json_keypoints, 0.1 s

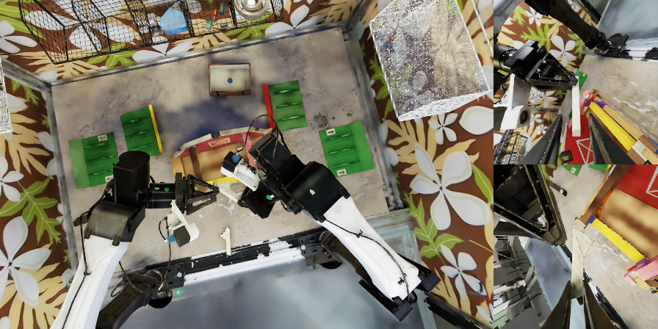R 210 -54 272, -15 62 -77, 57 -58 -58, 14. L 240 15 279, -20 -93 -32, -45 38 -81, 37. Camera 248 -70 867, 8 -2 -100, -21 -98 0
{"right": {"points": [228.7, -128.8, 363.9, 200.6, -44.5, 281.5, 220.3, -64.4, 261.6]}, "left": {"points": [263.8, 126.1, 317.1, 226.8, 25.7, 255.7, 252.4, 4.1, 302.4]}}

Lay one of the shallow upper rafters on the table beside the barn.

{"right": {"points": [228.8, -128.8, 363.9, 204.7, -48.8, 277.2, 216.2, -60.4, 265.6]}, "left": {"points": [262.6, 112.3, 310.7, 224.5, 11.9, 249.6, 250.2, -9.8, 296.9]}}
